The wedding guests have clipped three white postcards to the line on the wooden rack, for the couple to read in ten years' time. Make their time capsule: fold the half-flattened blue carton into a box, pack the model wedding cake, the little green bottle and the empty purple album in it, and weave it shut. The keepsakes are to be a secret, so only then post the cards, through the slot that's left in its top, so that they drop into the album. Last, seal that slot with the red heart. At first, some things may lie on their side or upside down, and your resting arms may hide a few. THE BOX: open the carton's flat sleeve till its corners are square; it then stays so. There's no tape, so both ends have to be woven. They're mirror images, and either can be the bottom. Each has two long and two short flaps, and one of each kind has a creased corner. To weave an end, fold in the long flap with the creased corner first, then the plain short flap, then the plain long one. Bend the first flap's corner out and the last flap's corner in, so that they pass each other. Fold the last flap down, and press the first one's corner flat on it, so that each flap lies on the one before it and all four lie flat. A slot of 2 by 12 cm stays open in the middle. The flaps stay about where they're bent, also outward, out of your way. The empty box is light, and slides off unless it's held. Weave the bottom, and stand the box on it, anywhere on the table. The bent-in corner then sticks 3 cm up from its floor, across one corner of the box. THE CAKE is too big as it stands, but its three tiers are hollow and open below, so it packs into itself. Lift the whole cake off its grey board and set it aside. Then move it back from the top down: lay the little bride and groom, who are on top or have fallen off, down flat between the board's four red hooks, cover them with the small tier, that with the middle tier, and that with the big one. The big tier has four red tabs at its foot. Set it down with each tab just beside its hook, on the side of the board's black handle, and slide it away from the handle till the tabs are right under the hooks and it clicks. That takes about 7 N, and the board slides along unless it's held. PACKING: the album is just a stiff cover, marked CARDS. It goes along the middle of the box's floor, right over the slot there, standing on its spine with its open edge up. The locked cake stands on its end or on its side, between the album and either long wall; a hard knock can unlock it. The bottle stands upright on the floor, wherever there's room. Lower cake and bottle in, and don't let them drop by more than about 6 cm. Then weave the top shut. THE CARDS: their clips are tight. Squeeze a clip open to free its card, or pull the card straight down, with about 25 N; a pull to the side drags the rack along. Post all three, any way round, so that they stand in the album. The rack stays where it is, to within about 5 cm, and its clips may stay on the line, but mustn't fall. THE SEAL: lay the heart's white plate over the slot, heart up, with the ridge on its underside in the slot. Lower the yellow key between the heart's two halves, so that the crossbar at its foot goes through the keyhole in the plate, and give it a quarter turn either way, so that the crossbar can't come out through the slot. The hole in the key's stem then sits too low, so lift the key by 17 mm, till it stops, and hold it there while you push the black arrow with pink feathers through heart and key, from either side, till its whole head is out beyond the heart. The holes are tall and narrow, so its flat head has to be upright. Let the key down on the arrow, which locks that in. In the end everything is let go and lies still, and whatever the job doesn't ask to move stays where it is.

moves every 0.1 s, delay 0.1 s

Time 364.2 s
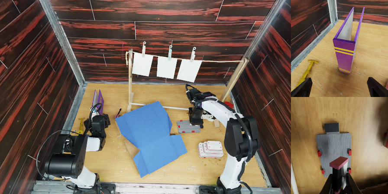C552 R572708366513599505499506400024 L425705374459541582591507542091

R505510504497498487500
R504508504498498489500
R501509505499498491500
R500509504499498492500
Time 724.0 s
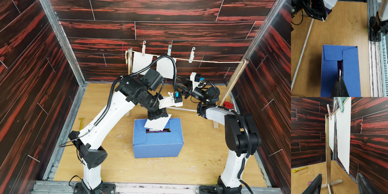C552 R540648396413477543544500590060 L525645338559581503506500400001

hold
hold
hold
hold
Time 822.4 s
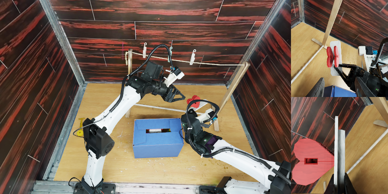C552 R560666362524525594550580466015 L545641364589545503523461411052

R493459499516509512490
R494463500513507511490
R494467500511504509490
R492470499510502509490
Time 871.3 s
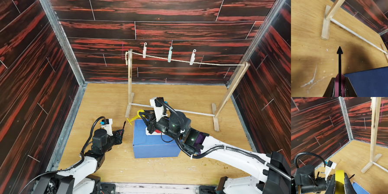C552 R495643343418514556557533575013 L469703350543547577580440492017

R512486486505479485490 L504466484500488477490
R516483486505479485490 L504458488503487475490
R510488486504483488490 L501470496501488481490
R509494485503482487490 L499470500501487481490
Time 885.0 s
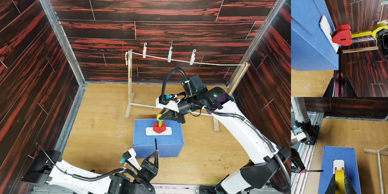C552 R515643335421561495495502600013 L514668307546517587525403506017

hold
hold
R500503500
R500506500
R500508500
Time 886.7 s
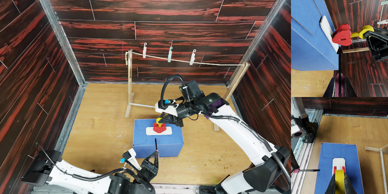C552 R514652335421561495496502600013 L514668307546517587525403506017

R499506499
R499506499
R499506499
R499504499
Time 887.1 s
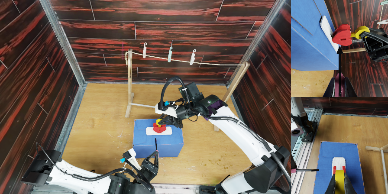C552 R514655335421561495496502600013 L514668307546517587525403506017

hold
hold
hold
hold
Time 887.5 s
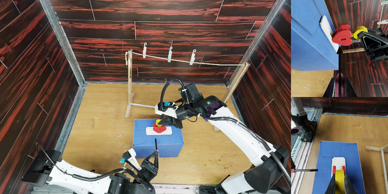C552 R514655336421561496496502600013 L514668307546517587525403506017

R499498505500508500490 L506489501500500492490
R498497512500515500490 L513476502501501483490
R500497513500521500490 L515479504502502477490
R499497511499524500490 L513487507503502475490
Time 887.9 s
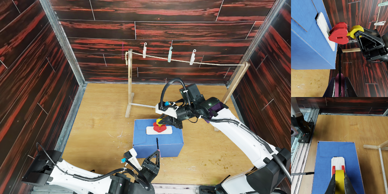C552 R515655337421561503505501600013 L517663307548511587513401506017

R500498509499526500490 L508505510503502486490
R500497509499526500490 L505513511503503495490
R500498509499520501490 L503506508502503498490
R500499510499521501490 L500503507501502499490
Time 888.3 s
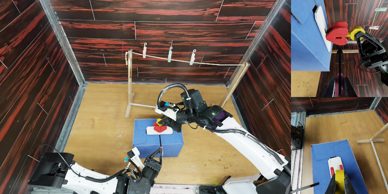C552 R515655337423561519525501597013 L519666311548505588503400504017

R501500511499523500490 L498502506501501500490
R501500509500525500490 L498504505
R502498509500527501490 L498505503
R503497510500528501490 L499506500
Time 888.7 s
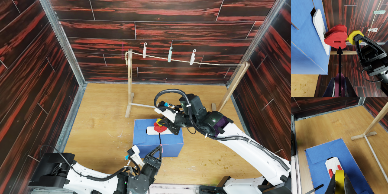C552 R515655337429562533543501590013 L519665312547504588501400504017

R504497511500528501490 L499506500
R504498511501529501490 L499507500
R505499511501529501490 L499507500
R505498510501529501490 L499505500
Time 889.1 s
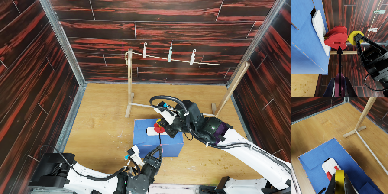C552 R515656338439563548562501578013 L518666312548504588503400503017

R506498509501529502490 L500502500
R506498509500529502490
R506499508500528501490
R506500508500528500490
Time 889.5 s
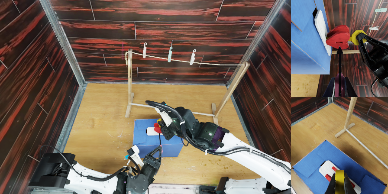C552 R516655338451562561579501562013 L519666312549504587504400503017

R506501507500528499490
R506501506500528499490
R507501506500528499490
R507501505500528499490
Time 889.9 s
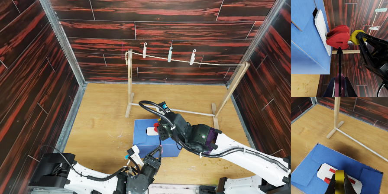C552 R516655339466562571591501543013 L519667312549504587504400503017

R508501504500528499490
R508501503500528499490
R509501502501527498490
R506499501501523498490
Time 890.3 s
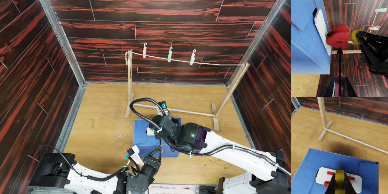C552 R517655340483563576598502520013 L519667312549504587504400503017

R503498500501518498490
R503498500502513498490
R502497500502508497490
R500496500502505497490
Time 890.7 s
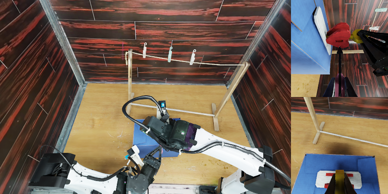C552 R517654340493563577600503507013 L519667312549504587504400503017

R498495500502503496490
R497495501502502497490
R497496501502502497490
R498498501502502497490
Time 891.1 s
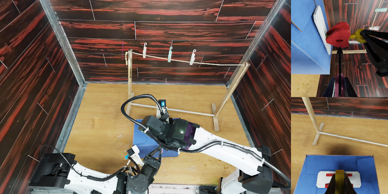C552 R516652340493563577600503506013 L519667312549504587504400503017

R498499501502502497490
R499500501502502497490
R499500501502502497490
R499500501502502497490
R499500501502502497490
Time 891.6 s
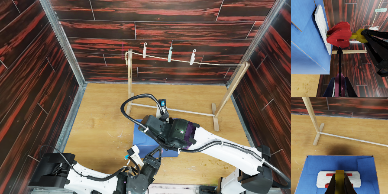C552 R516652340494563577600503506013 L519666312549504587504400503017

R499500501502502497490
R500500502502502498490
R502499502
R502498502
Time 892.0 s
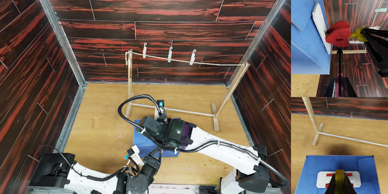C552 R515653340496563578600501505013 L519666312549504587504400503017

R502498502
R501498501
hold
hold
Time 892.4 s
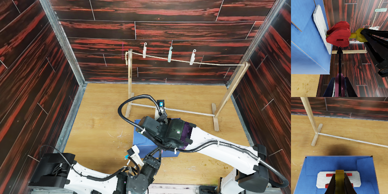C552 R516652340497562578600500504013 L519666312549504587504400503017

hold
hold
L500496503500498495490
L499492505500497490490
L500495506500497492490
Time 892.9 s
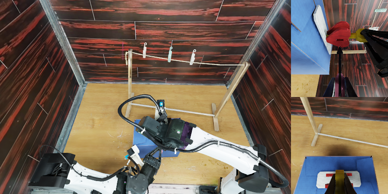C552 R516652340497562579600500504013 L518665313548503587500400503017

L501502505500498496490
L502506505500498500490
L502507503
L502505502
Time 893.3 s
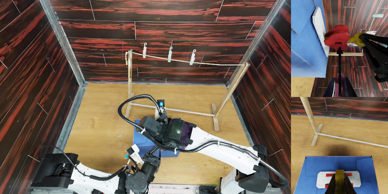C552 R516652340497562579600500504013 L518666315546502589497400503017

L501503502
L501503502
L501503501
L502502500
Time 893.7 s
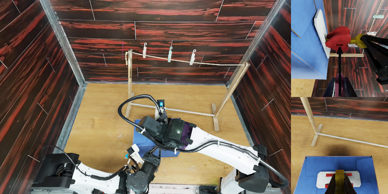C552 R516652340497562579600500504013 L518666315546502589497400503017

L502502500
L502502500
L502502500
L502502499
hold
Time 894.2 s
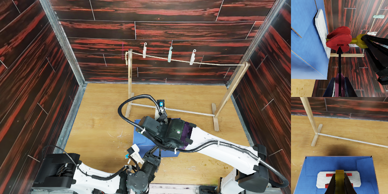C552 R516652340497562579600500504013 L518667315546502589498400503017

hold
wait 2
L500500503
L500500506
L500500506
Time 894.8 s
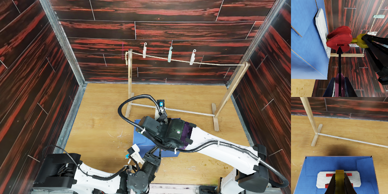C552 R516652340497562579600500504013 L518667316546502589497400503017

L500500507
L500500507
L500500507
L500500507
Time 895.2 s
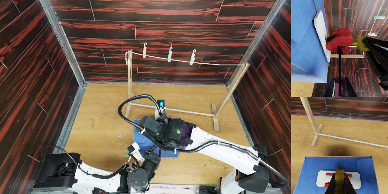C552 R516652340497562579600500504013 L518667318545502589497400503017

L500500507
L500500507
L499500508
L498500509
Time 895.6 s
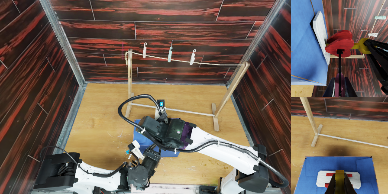C552 R516652340497561579600500504013 L518667321546502589497400503017

L498500507
L499500507
L498501508
L499501508
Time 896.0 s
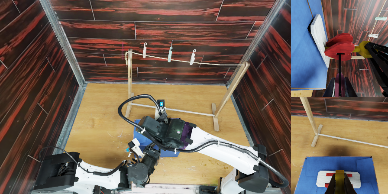C552 R516652340497561579600500504013 L518667323546501589497400503017

L499501508
L499501508
L499501507
L499501508
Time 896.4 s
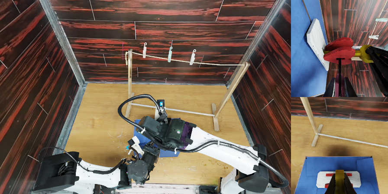C552 R516652340496562579600501504013 L518667325546501589497400503017

L499501508
L500501507
L500501507
L500501508
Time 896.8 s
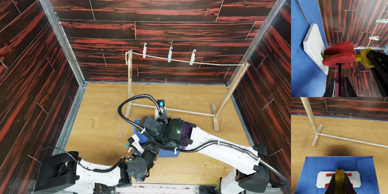C552 R516652340496562579600501504013 L518667327546501589497400503017

L500501508
L500500505
L501500503
hold
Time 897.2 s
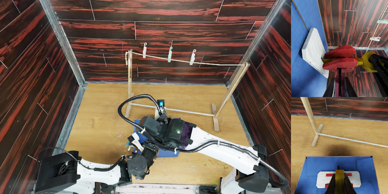C552 R516652340496562579600501504013 L518667329546502589498400503017

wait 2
L500498501
hold
L500498501
L500497501
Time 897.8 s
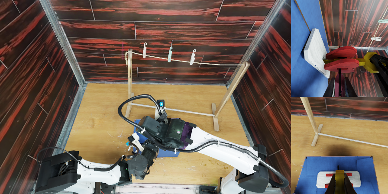C552 R516652340496562578600500504013 L518668329546503589499400504017

L500496501
L500496500
L500497500
L500498500
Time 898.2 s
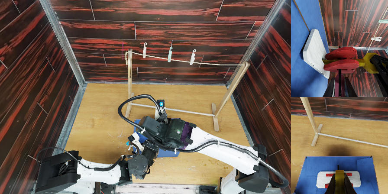C552 R516652340497562578600500504013 L518667329546503589498400504017

L500498500
L500498500
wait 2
R500503501 L500500500
R500505501 L500501500
R500508501 L500502500
R500510501 L500503500
R500510501 L500504500
R501508500 L500506500
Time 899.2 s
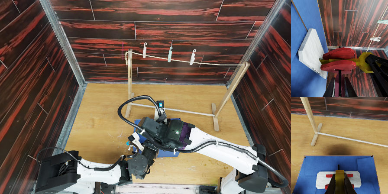C552 R515654340497562578600500504013 L518667330546502589497400504017

R501506500 L500505500
R501504500 L500503499
R501503500 L499502499
R501503500 L499502499
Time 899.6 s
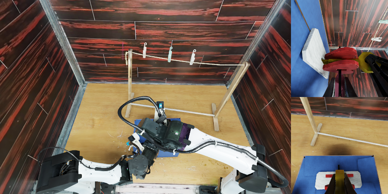C552 R515655340497562579600500504013 L518668330546503589498400504017

R501503500500499500522 L499502499
R501503500500499500522 L499502499
R501502499500499500517
L500504499
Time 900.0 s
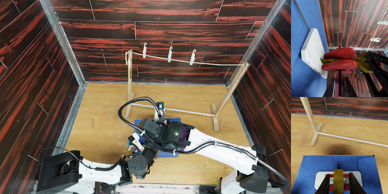C552 R516656340497562579600500504033 L518667330546501589496400503017

R501498500 L500505499
L501505499
L500503500
L500502500
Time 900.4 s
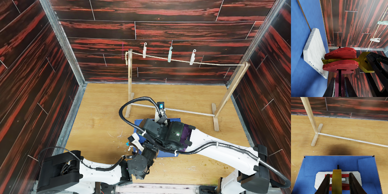C552 R516655340496561579600501505033 L518668330546501589496400504017

R500502499
hold
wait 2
R506498493499502498500 L500501500500500501514
R511495487498503496500 L500500500500500501514
